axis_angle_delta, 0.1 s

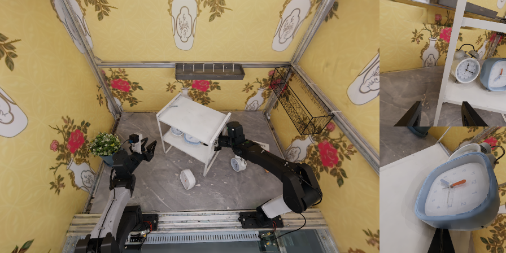R 356 -36 198, 42 81 -42, 74 -3 67, 0. L 315 240 242, 89 -45 -7, -44 -89 14, 50. Camera -130 61 894, 64 -2 -77, -2 -100 1

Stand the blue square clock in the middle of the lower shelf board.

right position: 0.0 -0.3 -0.3; rotation: -0.83 0.28 -0.47 0.3
left position: 0.0 0.0 0.0; rotation: 0.52 0.30 -0.80 0.1; gripper: 5.0
